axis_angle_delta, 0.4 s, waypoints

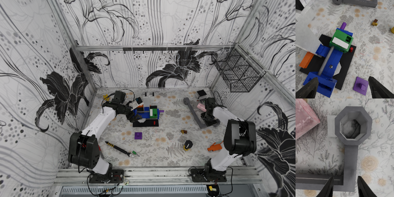R 331 -385 63, 17 -25 -95, -95 -28 -10, 42. L 337 124 189, 27 -65 -71, -92 -38 0, 82. Camera -129 58 895, 64 0 -77, -1 -100 -1

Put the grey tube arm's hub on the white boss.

right position: -0.7 -0.8 -0.1; rotation: -0.61 0.57 -0.55 2.3; gripper: 4.2
left position: -0.1 0.0 -0.1; rotation: 0.76 -0.37 -0.53 0.1; gripper: 8.3
